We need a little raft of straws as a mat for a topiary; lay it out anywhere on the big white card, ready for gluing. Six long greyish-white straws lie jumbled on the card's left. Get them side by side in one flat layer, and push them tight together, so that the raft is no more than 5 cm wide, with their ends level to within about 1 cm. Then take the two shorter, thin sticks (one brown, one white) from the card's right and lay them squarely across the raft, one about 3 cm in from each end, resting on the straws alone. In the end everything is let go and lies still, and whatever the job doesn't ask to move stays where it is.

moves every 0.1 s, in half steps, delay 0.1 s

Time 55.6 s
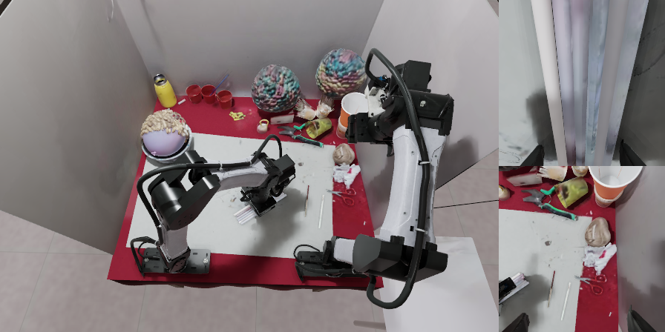C562 R563649346500591541600501498061 L498715325492600495556500417055

R462602460474516503468 L456368544523482475500
R458616456470520503480 L420370548525476475500
R456624456470522501494 L394380543525472477500
R458628456470522501500 L374396538523472481500
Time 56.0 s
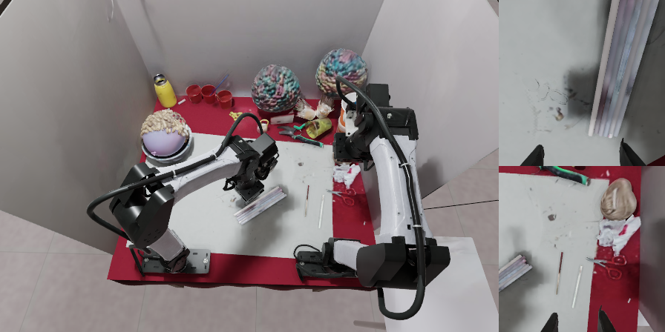C562 R554669340500597524600502494024 L486694333505600506568501427055

R460628456470524501500 L370404536523474483500
R462630458470522501500 L370410536523474483500
R462634460470522501500 L370414534523476483500
R470626465472520501500 L382416533521480483500
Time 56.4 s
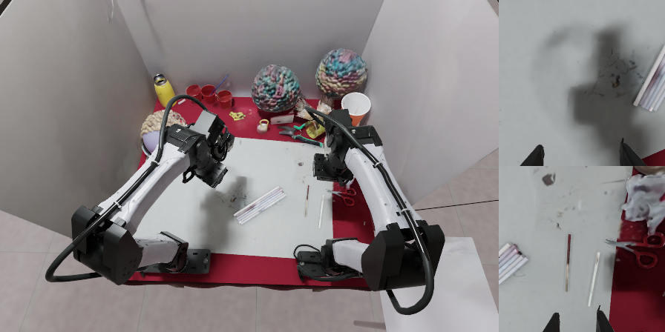C562 R548687335500599511599501488024 L463682339509598517582503443055

R477612467476516499500 L394412535525486481500
R485584475484512499500 L420416536527492481500
R489566479488510501500 L437424529525498483500
R495540484492506502500 L473442519519504489500
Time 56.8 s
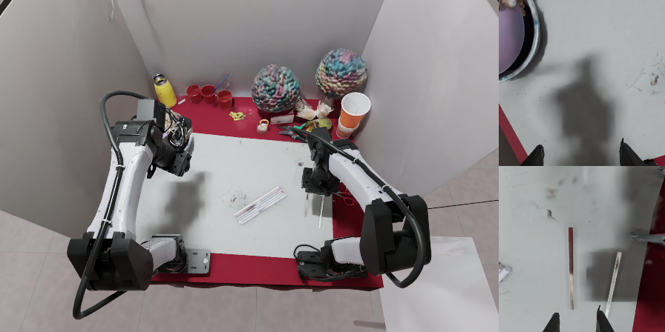C562 R544705331501600501598499481024 L441673344512596527591500459055

R497522486494504502500 L499456514514508493500
R496512490 L514468509510510494500
R496510492 L512472509510506494500
R496510490 L510472508510504496500
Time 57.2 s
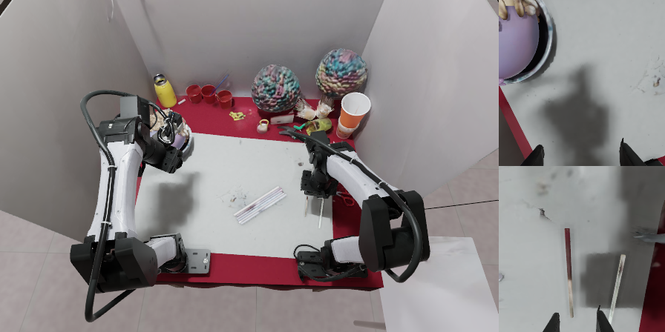C562 R544707331501600500598499480024 L440671344514595529590499457055

R496510490 L508472508510504496500
R496508492 L506476506508502496500
R498504496 L504484502
L502490500
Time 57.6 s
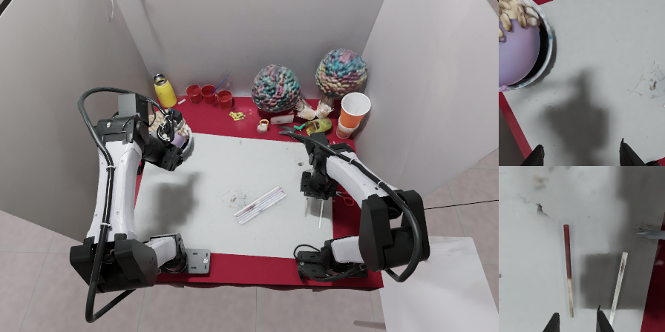C562 R544708330501600499598499480024 L441668346516594531590499456055

L500494500
hold
hold
hold
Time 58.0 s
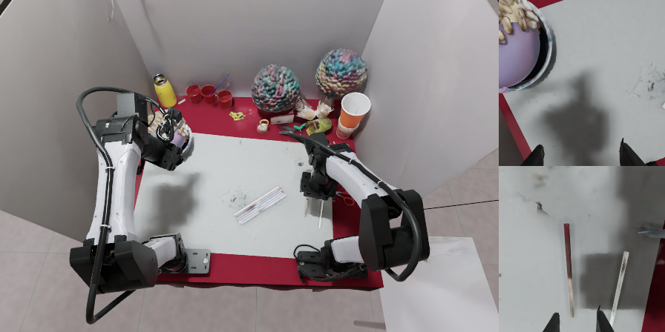C562 R544708330501600498598499479024 L441667346517593532590499455055

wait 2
R494522502
R486546501
R488556497
R494552494
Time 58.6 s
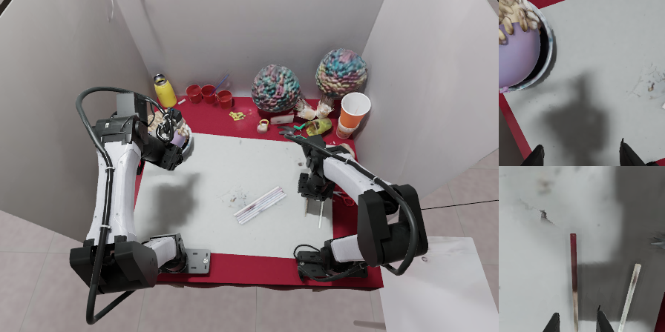C562 R542714330500600499598499480024 L441667346517593533590499456055

R500534496
R500518496
R500508498
R500508500
